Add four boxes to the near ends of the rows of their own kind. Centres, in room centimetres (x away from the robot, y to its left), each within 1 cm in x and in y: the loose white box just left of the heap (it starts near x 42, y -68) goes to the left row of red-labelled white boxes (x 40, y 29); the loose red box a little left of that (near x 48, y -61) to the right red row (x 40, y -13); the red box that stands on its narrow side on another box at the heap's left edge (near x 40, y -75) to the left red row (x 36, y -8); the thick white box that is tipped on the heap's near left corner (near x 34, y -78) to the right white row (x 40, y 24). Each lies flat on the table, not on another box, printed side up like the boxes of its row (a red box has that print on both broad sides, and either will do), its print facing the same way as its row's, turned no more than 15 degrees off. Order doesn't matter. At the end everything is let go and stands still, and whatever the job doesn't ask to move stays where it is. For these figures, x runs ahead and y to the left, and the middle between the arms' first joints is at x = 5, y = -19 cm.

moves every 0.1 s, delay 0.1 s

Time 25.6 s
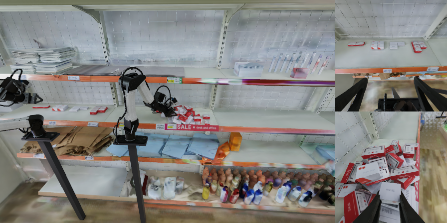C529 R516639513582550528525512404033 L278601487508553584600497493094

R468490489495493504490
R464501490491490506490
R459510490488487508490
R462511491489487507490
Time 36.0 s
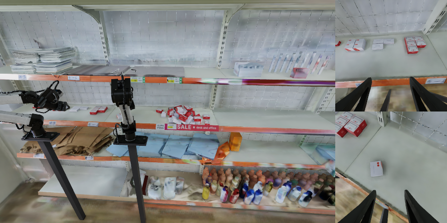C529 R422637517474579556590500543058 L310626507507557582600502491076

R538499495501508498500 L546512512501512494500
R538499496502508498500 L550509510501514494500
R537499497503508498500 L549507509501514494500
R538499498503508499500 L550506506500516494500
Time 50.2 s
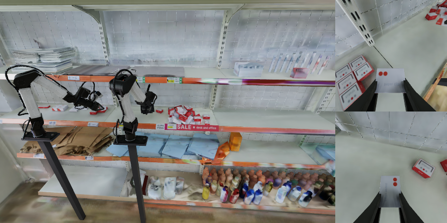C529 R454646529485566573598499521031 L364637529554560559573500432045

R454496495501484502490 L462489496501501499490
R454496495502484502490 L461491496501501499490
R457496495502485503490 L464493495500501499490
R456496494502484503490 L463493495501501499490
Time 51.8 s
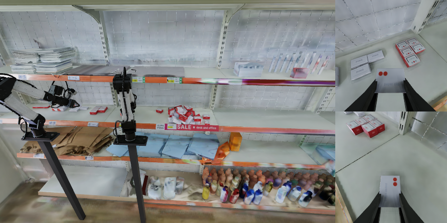C529 R407653525446566552570501571032 L310635535532560573591500459044

R490504501506497504490 L470504491503500498490
R494502502505498504490 L473503490503500498490
R495501500504498503490 L473502490504500499490
R496500497502498503490 L473502491504500499490
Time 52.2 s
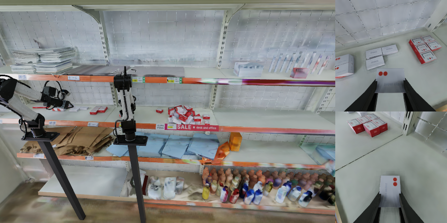C529 R406655526444563554569499573032 L297637535525560576595499469044

R497500495501499502490 L475503491504501499490
R497500495 L475504491504500499490
R497500495 L474504491505500499490
R497500495 L477504491505500499490
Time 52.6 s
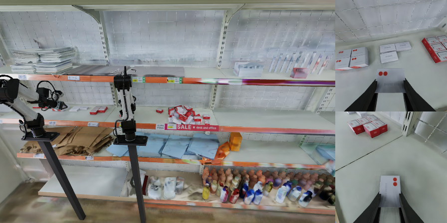C529 R406655526444563554569499573032 L284639534517560578598499479044

R497500495 L476505493505500499490
R497500495 L475503496507500500490
R497500495 L476502498508500500490
R497500495 L477504503508500501490
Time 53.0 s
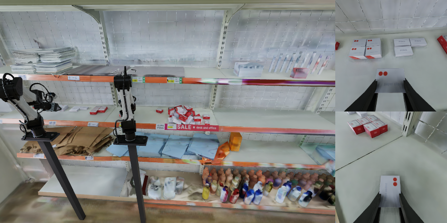C529 R406655526444562554569498573032 L271643531509561578600497491044

R497500496 L480505507508501501490
R497500496 L481505509508501501490
R497500496 L489496509509503502490
R497500496 L495492515511504503490
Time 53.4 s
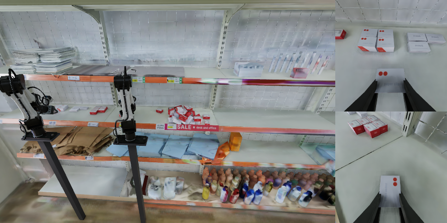C529 R406655526444562554569498573032 L263650531505564577600494498044

R497500496 L498491519511505503490
R497500496 L499494520510505502490
R498500497 L499491520509505502490
R498500497 L498485520510504503490
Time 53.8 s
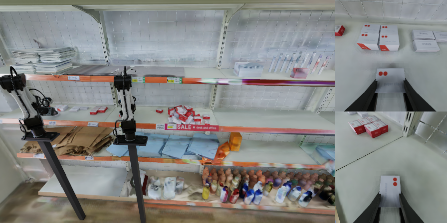C529 R406655526443562555568498573032 L262654533505564577600494498044

R498500497 L500483520511504503490
R499500498 L503486518510504503490
R499500498 L505488518508504502490
R499500498 L504488518508504502490
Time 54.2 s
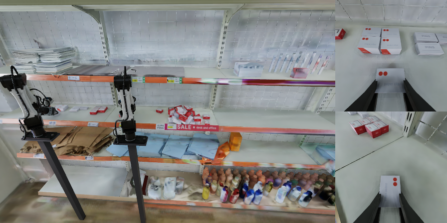C529 R405655525443561555568498573032 L261654536506562578600495497044

R499500498 L501486517508503503490
R499500498 L500486514508502503490
L501486511507502503490
L501486510507502502490
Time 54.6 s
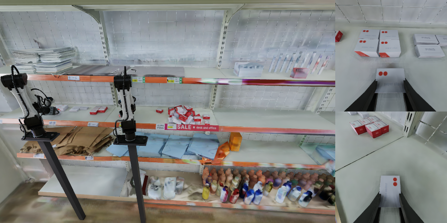C529 R405655525443561554568498573032 L261654538506561579600495496044

L501487509507503502490
L501487509507503502490
L502487508507503502490
L502486508507503502490
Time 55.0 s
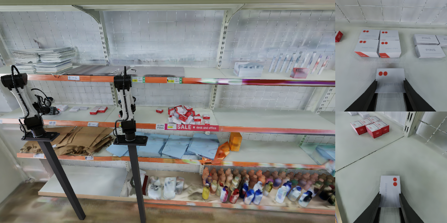C529 R405655525442561554568499573032 L261654538506561579600495496044

L502486509507503502490
L502486508507503502490
L502486508507503502490
L502486508507503502490
L502486508507503502490
L502486508507503502490
L502487507506503502490
L503490506505503501490
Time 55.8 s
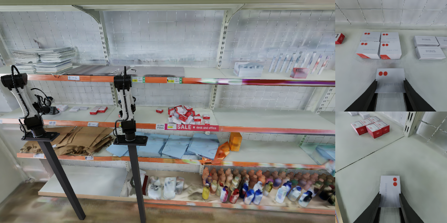C529 R405655525442561554568499573032 L261653539505559580600497496045

L504492504504503501490
L504493504503503500490
L504494503503502500490
L504494502503502500490
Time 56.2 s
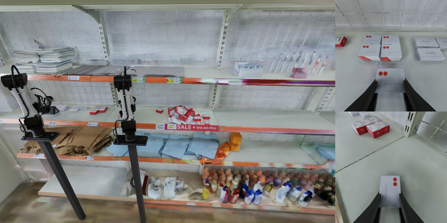C529 R405655525442561554568500574032 L261652540504558581600498496045

L504494502502502500490
L504495502502502499490
L505496501
L505496501
L504496501
L505496501
R501500501500500500527 L505499509
R501500501500500500527 L505502518502500499490
